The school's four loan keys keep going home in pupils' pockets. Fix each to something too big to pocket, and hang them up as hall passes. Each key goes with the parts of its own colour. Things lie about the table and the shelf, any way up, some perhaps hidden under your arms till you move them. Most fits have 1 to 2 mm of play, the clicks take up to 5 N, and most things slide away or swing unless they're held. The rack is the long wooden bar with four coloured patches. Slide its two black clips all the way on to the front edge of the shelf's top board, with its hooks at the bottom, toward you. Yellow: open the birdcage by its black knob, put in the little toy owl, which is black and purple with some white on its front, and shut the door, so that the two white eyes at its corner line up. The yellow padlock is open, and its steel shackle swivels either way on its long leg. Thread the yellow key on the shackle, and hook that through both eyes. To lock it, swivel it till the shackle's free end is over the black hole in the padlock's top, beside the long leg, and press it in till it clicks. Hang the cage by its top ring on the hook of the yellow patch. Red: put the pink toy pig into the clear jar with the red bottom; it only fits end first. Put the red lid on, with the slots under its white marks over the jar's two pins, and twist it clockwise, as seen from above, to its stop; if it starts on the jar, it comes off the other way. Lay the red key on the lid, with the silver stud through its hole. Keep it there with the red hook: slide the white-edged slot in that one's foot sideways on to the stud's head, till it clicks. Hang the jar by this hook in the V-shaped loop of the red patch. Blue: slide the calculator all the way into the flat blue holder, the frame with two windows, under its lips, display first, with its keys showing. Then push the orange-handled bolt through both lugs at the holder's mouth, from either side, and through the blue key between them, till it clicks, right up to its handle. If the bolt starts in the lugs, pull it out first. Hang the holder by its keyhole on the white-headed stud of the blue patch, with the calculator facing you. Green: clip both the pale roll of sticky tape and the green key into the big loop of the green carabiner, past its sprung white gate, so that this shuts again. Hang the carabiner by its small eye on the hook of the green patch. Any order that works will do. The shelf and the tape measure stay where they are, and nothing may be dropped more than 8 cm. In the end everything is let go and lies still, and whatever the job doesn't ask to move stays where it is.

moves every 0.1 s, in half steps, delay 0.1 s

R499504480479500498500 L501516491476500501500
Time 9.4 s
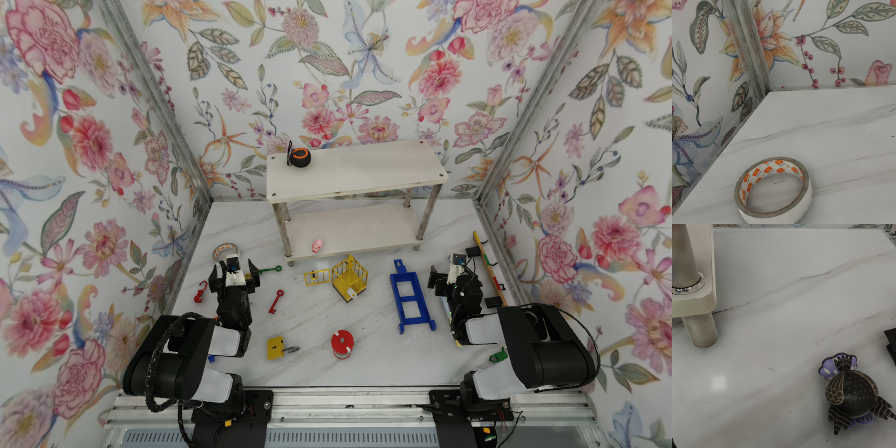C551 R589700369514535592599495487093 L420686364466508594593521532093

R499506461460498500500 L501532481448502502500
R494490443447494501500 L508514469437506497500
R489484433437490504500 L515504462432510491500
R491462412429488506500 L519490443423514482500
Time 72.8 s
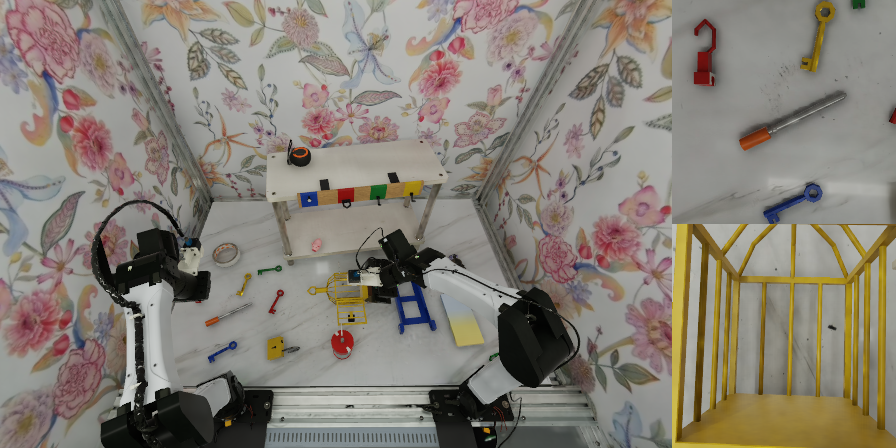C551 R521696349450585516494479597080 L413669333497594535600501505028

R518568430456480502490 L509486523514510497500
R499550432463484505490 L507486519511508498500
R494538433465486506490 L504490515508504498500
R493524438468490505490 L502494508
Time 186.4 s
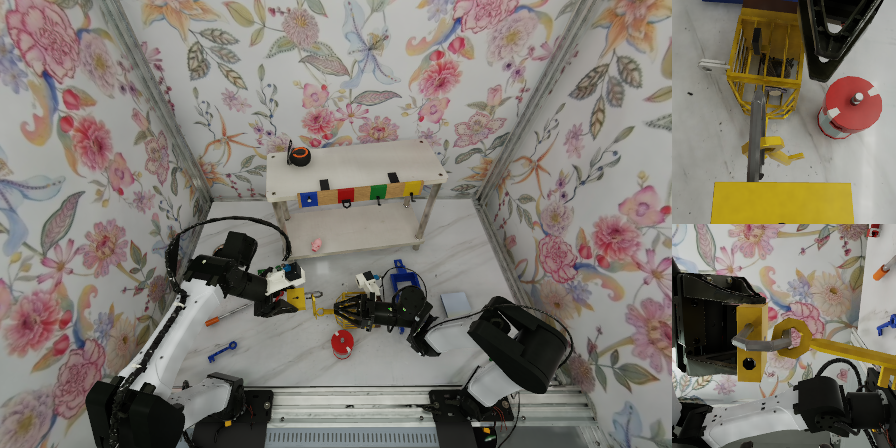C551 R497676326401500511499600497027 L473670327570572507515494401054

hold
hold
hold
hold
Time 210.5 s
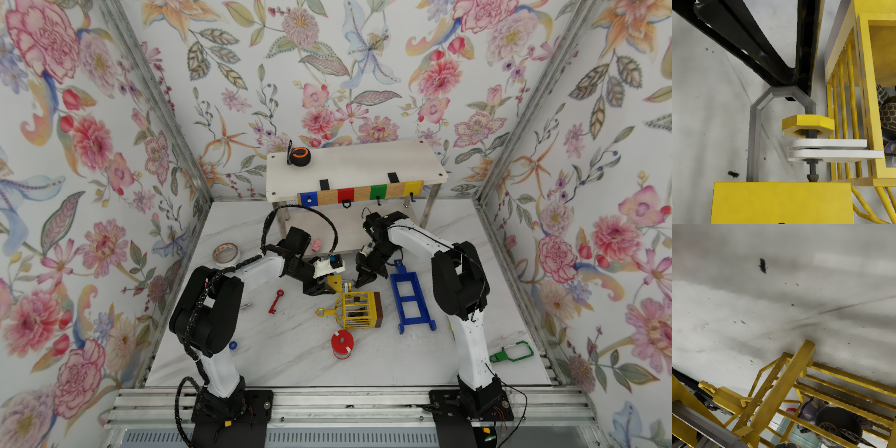C551 R514705355451579464587545480000 L497703355571571501506496400054

R461506508499500509500 L524494511507502500490
R455504506498498511500 L528494512508504498490
R452504507499498512500 L529494510508504498490
R445504507499496512500 L534494510508504498490
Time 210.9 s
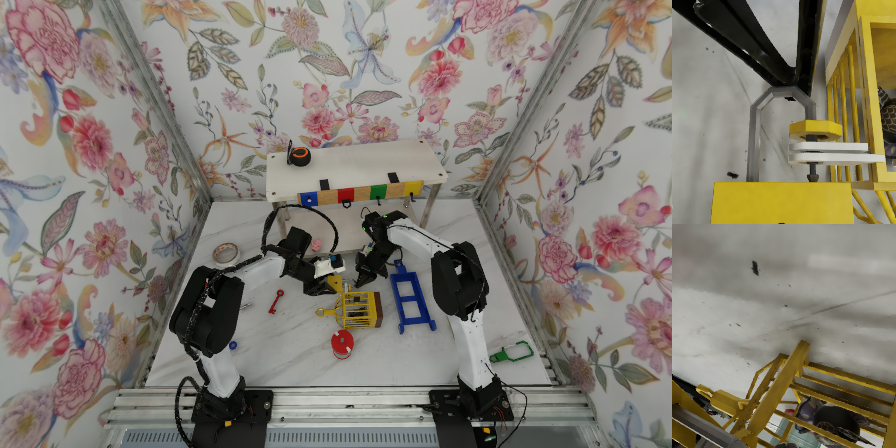C551 R514705355452581465588543479000 L497703355570571501506495400054

R446504505500496514500 L532494509510504499490
R446504505500496514500 L532494509510506499490
R447504503499496516500 L533494508510506499490
R447504503501496517500 L533492508511508498490
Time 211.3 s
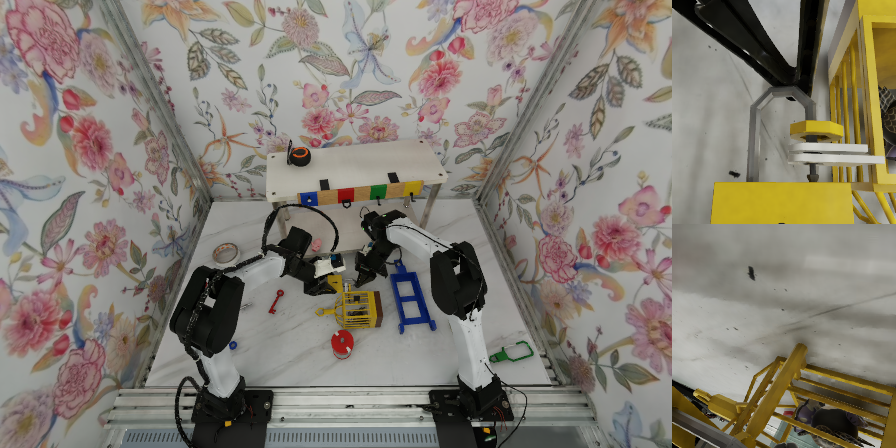C551 R514705355454581465589541479000 L497703355570571502507495400054

R446502502501496517500 L533492508509506497490
R446502502501496517500 L532492507509508497490
R446502502501496517500 L532494507509508497490
R446502502501496517500 L532492507509508497490
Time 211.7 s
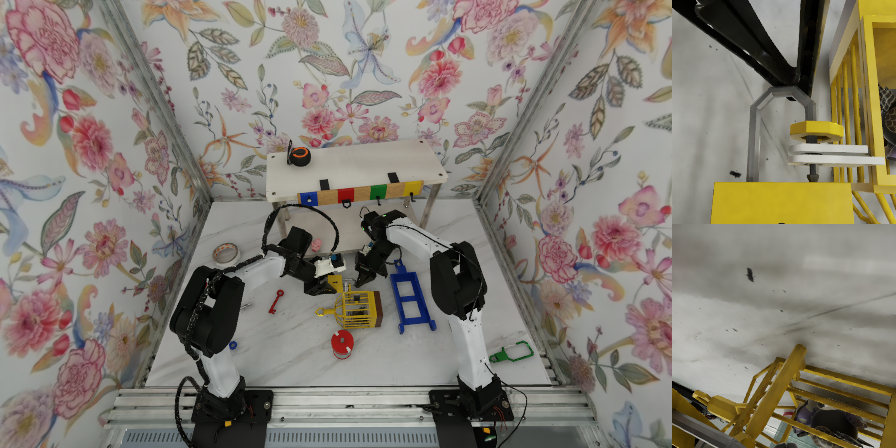C551 R514705355454582465589541478000 L497703355570572502508495400054

R458502501501494517500 L526494505509508497490
R470502502502492518500 L519494503509510497490
R480504501502492518500 L512494503509510497490
R489504502501492517500 L505494503509508497490
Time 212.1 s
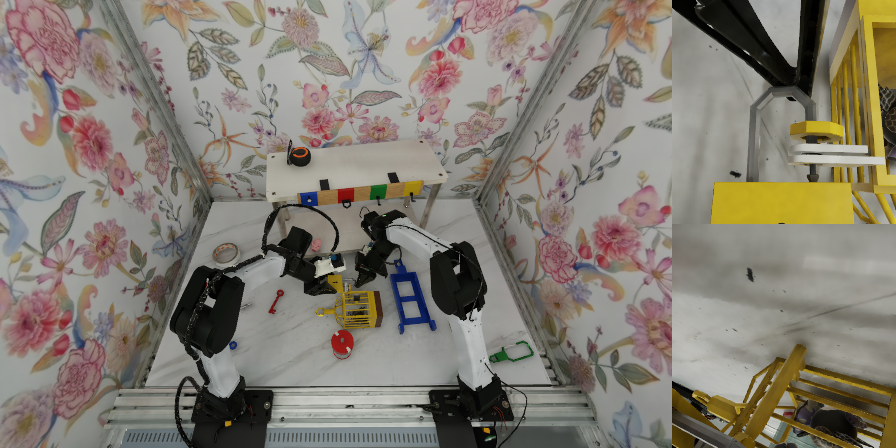C551 R514705355454581465589541479000 L497703355570572502507495400054

R489502502501496517500 L505494503507508497490
R498500506500498514500 L501494503507506497490
R504500508499500512500 L498494503507504497490
R509496508501500510500 L495492504507504497490
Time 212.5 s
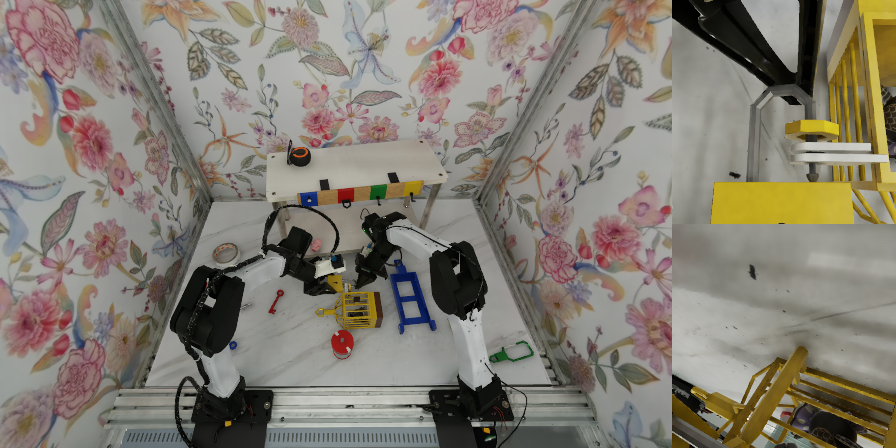C551 R514706355452580464588544481000 L497703355570572501505497400054

R507496507502500508500 L496492502505504496490
R510496507500500507500 L493492503504504498490
R512494508503500507500 L492492502
R517494507 L489492502
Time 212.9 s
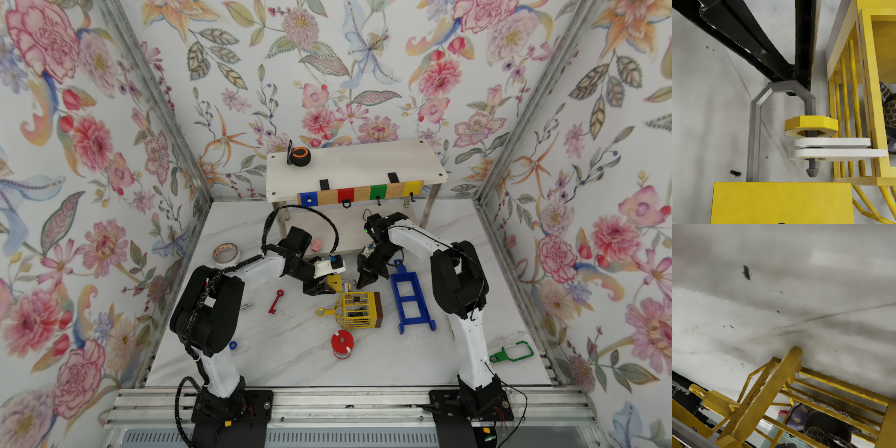C551 R515706355450579463587546481000 L497703355570572501505497400054

R517494507 L491492503
R512494508 L493492503505502496490
R506496506 L496490502505502496490
R502496504 L499490502505502496490
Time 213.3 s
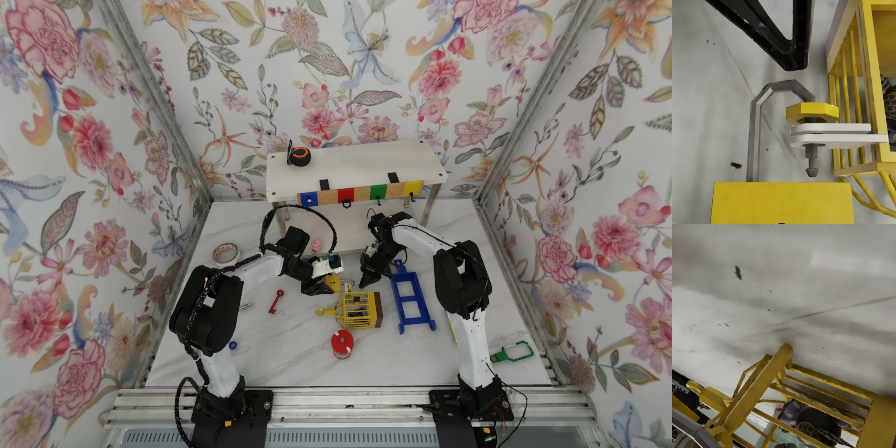C551 R517706355450579464586547481000 L495703355570572501505497400054

R502496504 L498490503505502496490
R503496502 L498490503505502496490
R503496502 L499490504507502497490
L501490503
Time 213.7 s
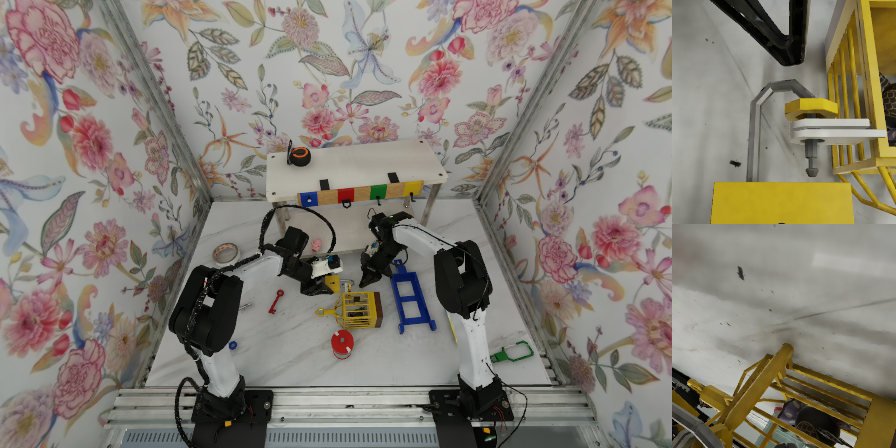C551 R518706356449578464586548482000 L495703355570571501504497400054

L503490502
L503490502
L502490504
L502492504
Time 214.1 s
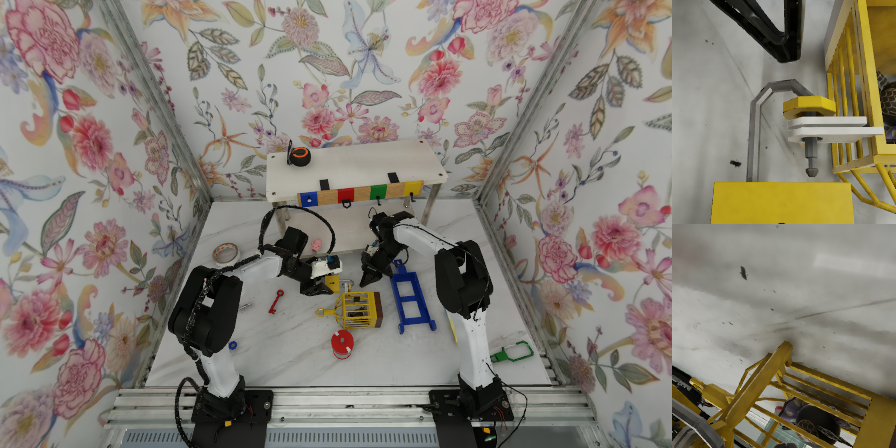C551 R518705356448578464586548482000 L495703355570571501504498400054

L502494504
L502496501
hold
hold
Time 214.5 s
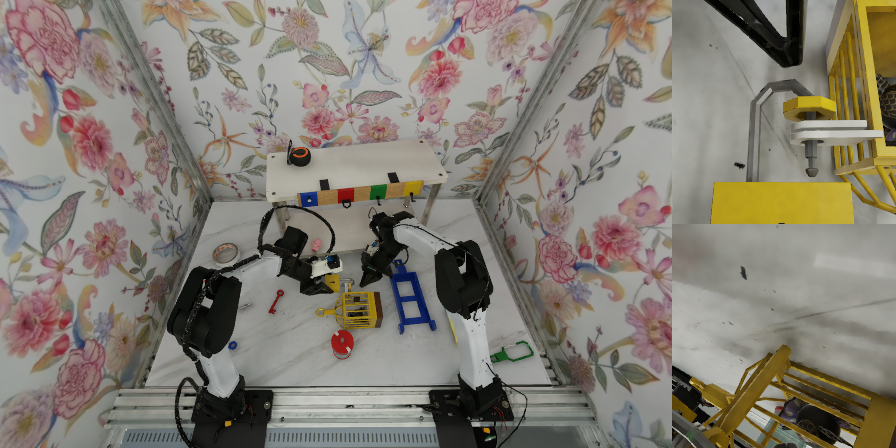C551 R518705356448578464586548482000 L495702355571571502504499400054

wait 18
L500496500
L500494500
L499490502
L499486502
L499488502
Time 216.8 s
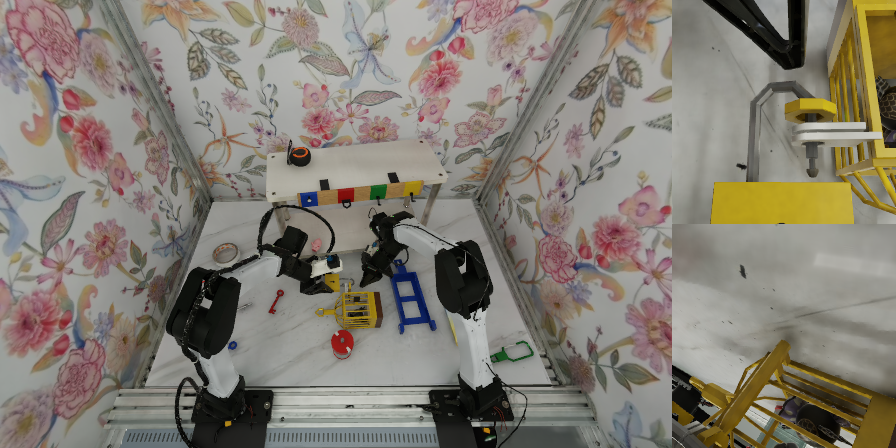C551 R518705356448578464586548482000 L495702356571571502504500400054

L502490501
L501490503
L502490504
L501490506
L502490504
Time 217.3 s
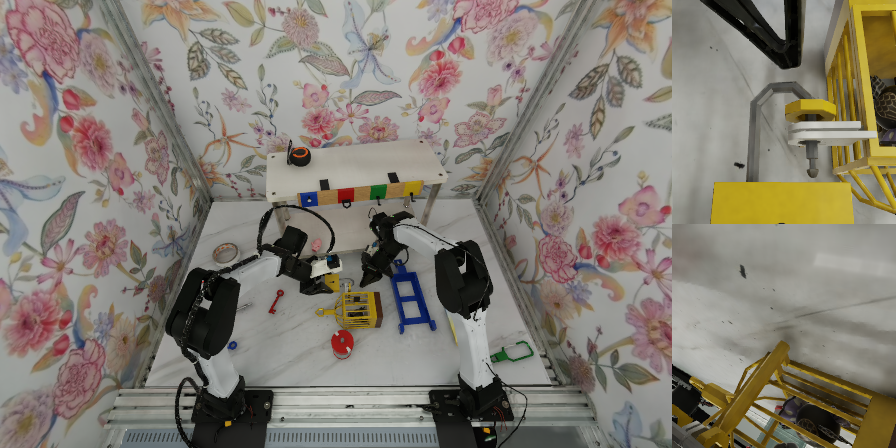C551 R518705356448578464586548482000 L495702355571571502504499400054

L501490506
L503490507
L501494506
L501496503
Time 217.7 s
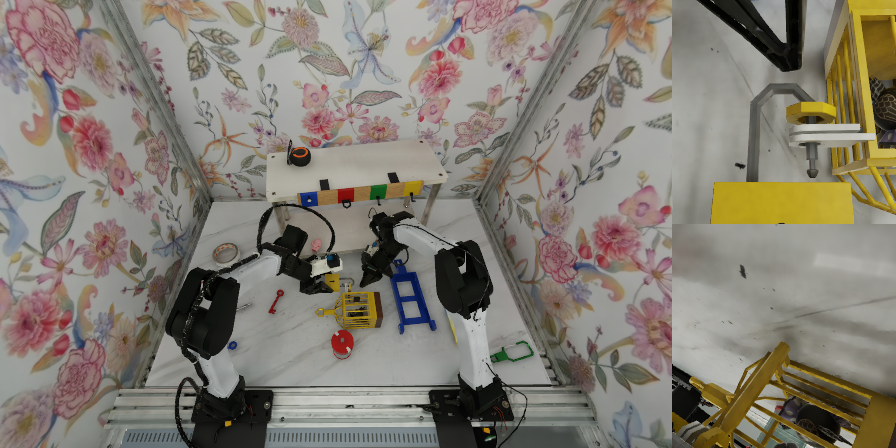C551 R518705356448578464586548482000 L495701355571571502504499400054

hold
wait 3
R496498499
R491494499498500499500
R487490501
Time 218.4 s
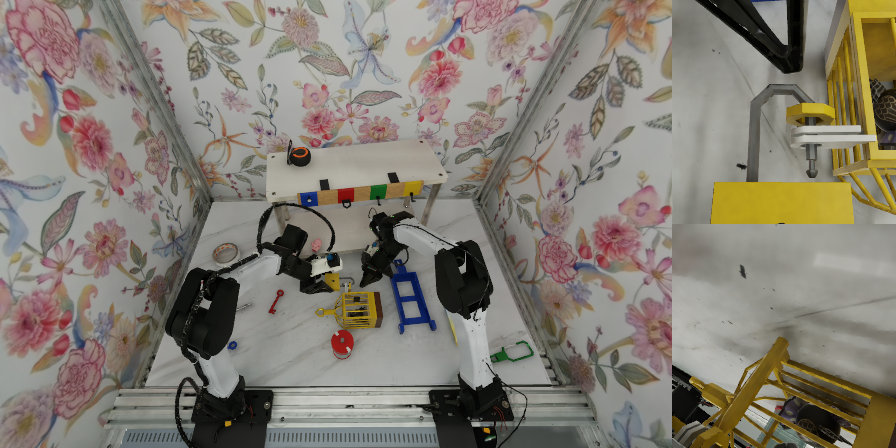C551 R518705356448578464586548481000 L495701355571571502504499400054

R483488503
R482490505
R486494503
R492498502
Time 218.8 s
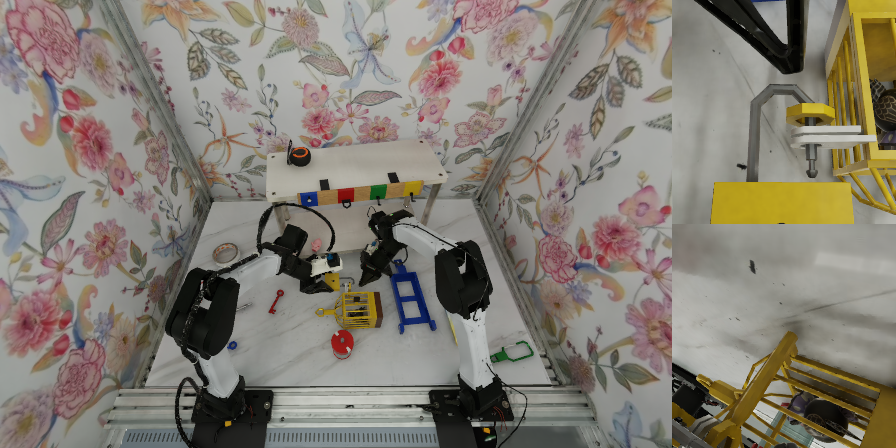C551 R517704356449578464586548481000 L495700356571571502504499400054

R492500504
R492500504
R494500506
R494500506
R495502504
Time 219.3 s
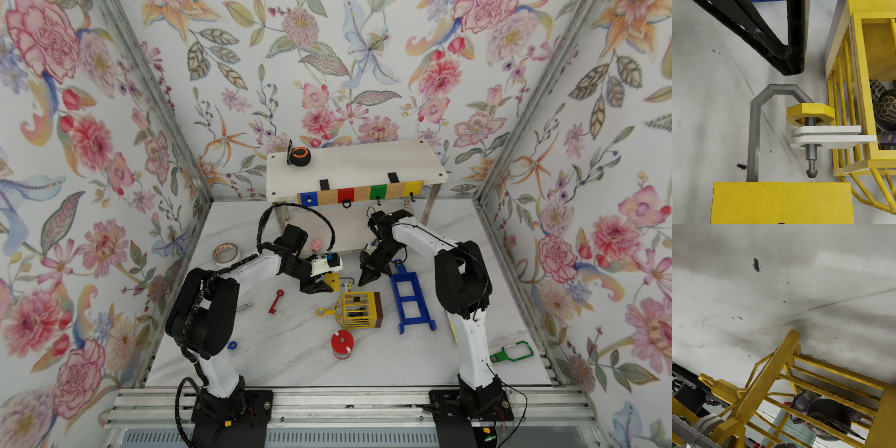C551 R516703356448578464586548481000 L495700356571571502504499400054

R497506501
R499508497
R499508497
R501508498
R501508498
R501508498
R501508498
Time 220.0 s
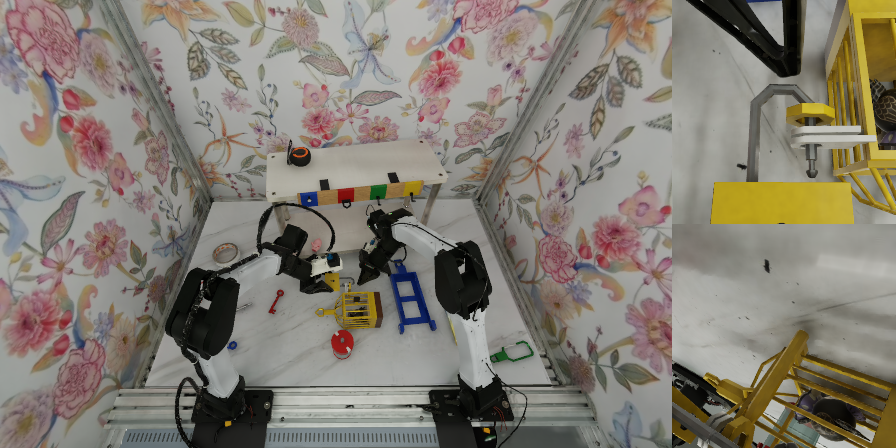C551 R516703356448578465586548481000 L495700356571571502504499400054

R500506500
hold
hold
hold
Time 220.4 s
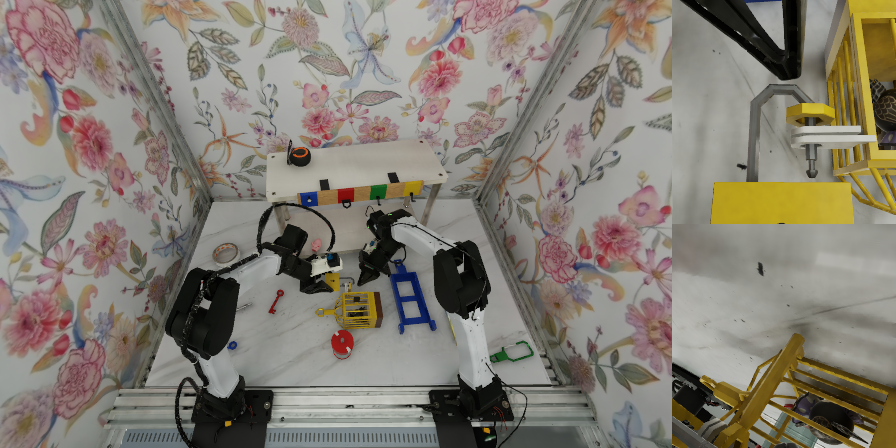C551 R516704356449578464586548481000 L495700356571571502504499400054

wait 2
R493498500 L506500502
R486498500500502500500 L509500504500498500490
R478498500 L514500504
R474498502 L514502504
R472498506 L518502502
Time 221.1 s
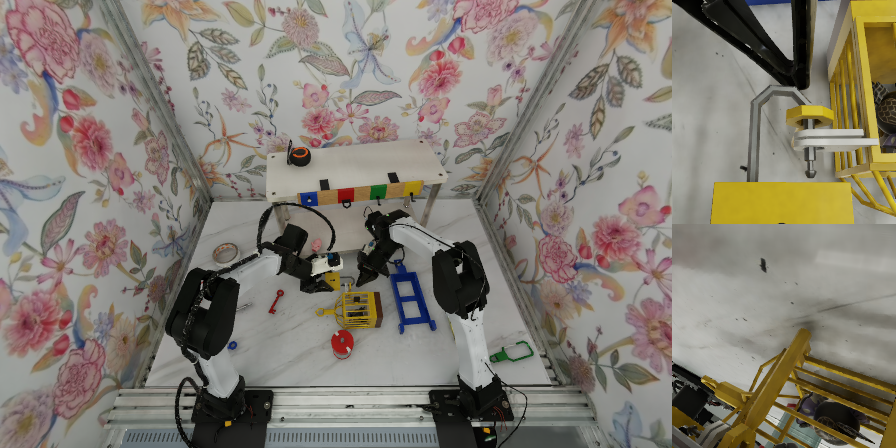C551 R514704355449578463586547480000 L496700356571571502504500400054

R476498508 L518504502
R475498509 L519504503
R470496506 L525504502
R462494506504498505500 L529502503
